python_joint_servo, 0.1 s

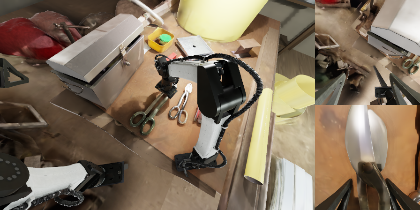R joints 16 119 81 -47 9 64, 389 -139 14, 12 -13 -98, -75 -66 -1, 72. L joints 40 91 109 -87 18 37, 281 387 304, 46 -2 -89, -2 -100 1, 94. Camera 34 15 574, 44 -15 -89, -13 -99 10
right.servo_j([0.273, 2.076, 1.411, -0.826, 0.156, 1.115])
right.gripper.move(0.072)
left.servo_j([0.690, 1.588, 1.905, -1.519, 0.312, 0.651])
left.gripper.move(0.094)

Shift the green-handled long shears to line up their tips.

right.servo_j([0.271, 2.045, 1.446, -0.901, 0.149, 1.114])
right.gripper.move(0.085)
